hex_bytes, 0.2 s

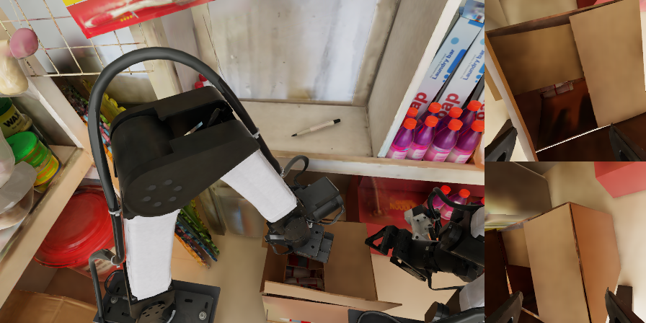R 273 660 263, -42 80 43, 76 57 -31, 80. L 81 626 270, 22 96 14, 89 -15 -42, 92. Camera 1038, -7 75 65, 100 10 0

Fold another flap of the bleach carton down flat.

8B39D06F282E8427EE1057D48B19948517AF88E000
